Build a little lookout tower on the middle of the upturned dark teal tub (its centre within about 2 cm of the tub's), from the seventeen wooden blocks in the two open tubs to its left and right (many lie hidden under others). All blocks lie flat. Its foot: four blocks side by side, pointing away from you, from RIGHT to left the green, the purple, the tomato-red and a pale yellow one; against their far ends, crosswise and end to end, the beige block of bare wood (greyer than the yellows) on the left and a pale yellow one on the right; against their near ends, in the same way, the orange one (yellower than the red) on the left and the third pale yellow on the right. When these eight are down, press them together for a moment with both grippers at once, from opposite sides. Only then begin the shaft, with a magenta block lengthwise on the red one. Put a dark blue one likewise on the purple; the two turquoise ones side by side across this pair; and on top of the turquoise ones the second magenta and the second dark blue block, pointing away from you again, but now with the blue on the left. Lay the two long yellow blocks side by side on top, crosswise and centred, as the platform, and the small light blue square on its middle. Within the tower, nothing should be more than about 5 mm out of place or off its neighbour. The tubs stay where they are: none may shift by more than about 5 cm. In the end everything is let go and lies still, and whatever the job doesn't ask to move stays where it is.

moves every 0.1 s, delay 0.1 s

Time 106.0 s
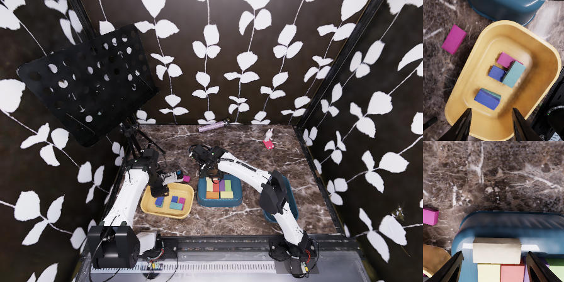C552 R503704354500598522600501499072 L450695329520598507533500406050

R545451478506500506500
R564462470508500507500
R568473471511500508500
R571490475512500507500
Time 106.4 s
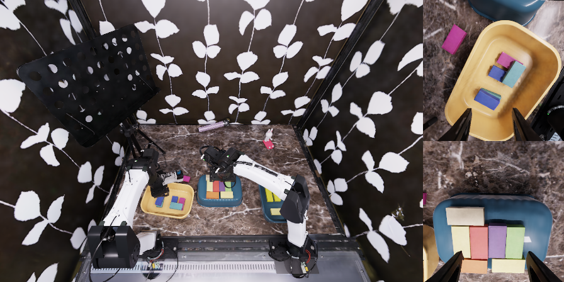C552 R519693343499597523600501498072 L450695329519598507533500406050

R569499477512499506500
R567502478513498506500
R567501477514498506500
R567501476514497505500
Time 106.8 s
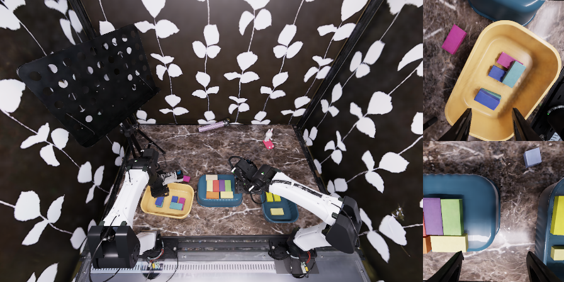C552 R545695331497595530600504497072 L450695329519598507533500406050

R568502475513497504500
R568506474511497501500
R568510473508496499500
R556519474503494496500
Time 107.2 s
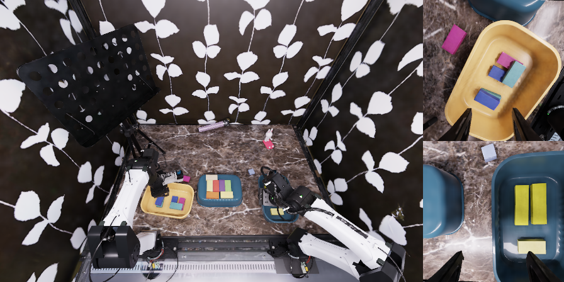C552 R569696322495590543599509494072 L450695329519598507533500406050

R544526476498492495500
R524527481495490496500
R512524486494489498500
R501513492497490500500
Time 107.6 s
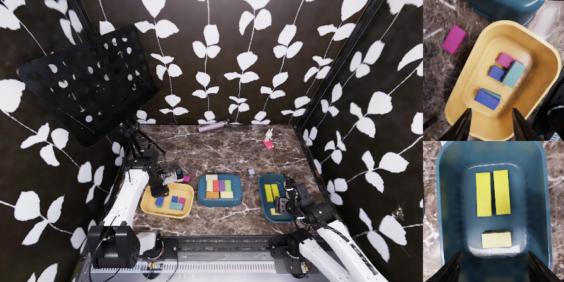C552 R586702315500590543600504492072 L450695329519598507533500406050

R496506496499491502500
R494502499501494502500
R495502499501495503500
R495502499501496503500
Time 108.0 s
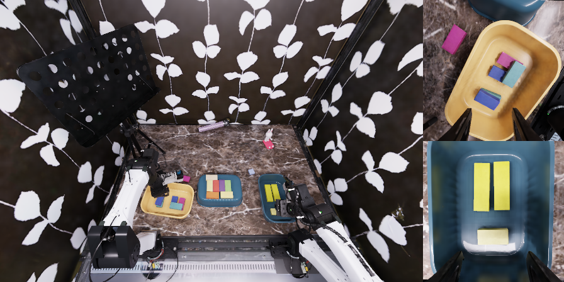C552 R586704314499592540600502497072 L450695329519598507533500406050

R496502499501497503500
R496501500501498502500
R497500501
R498499502
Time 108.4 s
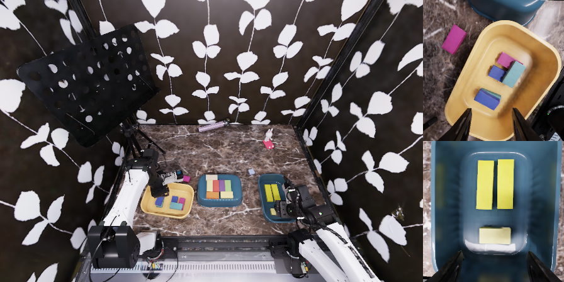C552 R586705313497592540600504499072 L450695329519598507533500406050

R499499502
R499499502
hold
hold
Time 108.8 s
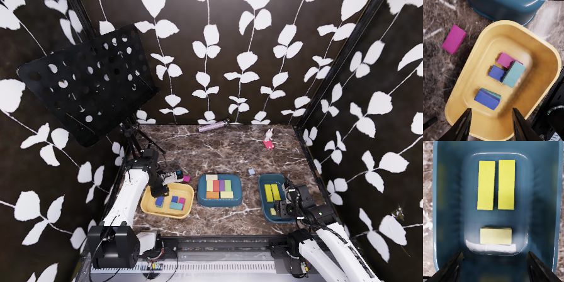C552 R585705313496591540600504500072 L450695329519598507533500406050

hold
hold
R501508501
R501516501
R501531501495500499500
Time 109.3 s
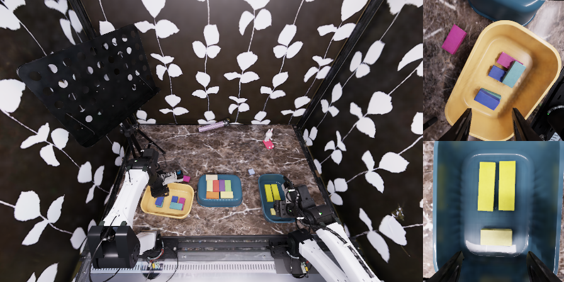C552 R585706314496591540600504500072 L450695329519598507533500406050

R500540502490500498500
R499539504487500497500
R499533505487499497500
R499520507492499499500
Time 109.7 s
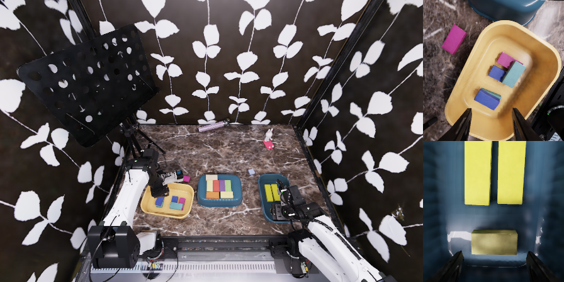C552 R585719312499596527600501499072 L450695329519598507533500406050

R499512507496499500500
R499505504
R499502502
hold
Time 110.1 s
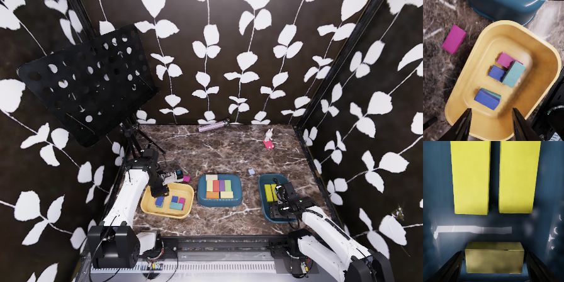C552 R585724314500598521600500499072 L450695329519598507533500406050

R500501498
R501501497
R501501497
R501502497
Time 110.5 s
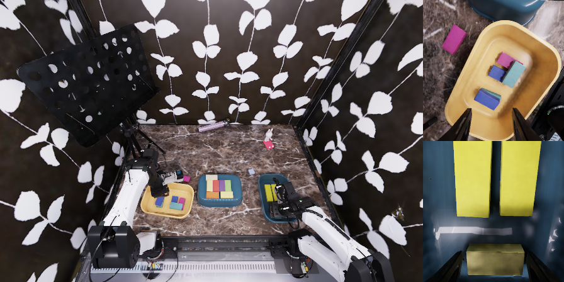C552 R585724314500598522600500500072 L450695329519598507533500406050

R501501497
R501501497
R501500498
R500500498
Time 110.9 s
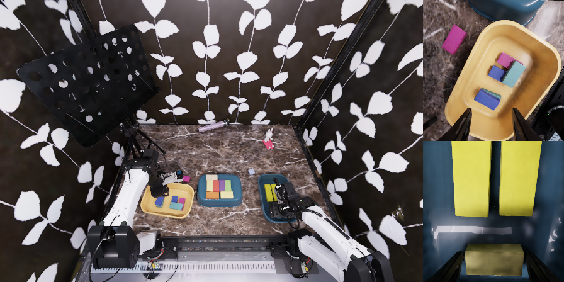C552 R585724314500598521600500500072 L450695329519598507533500406050

hold
hold
hold
hold
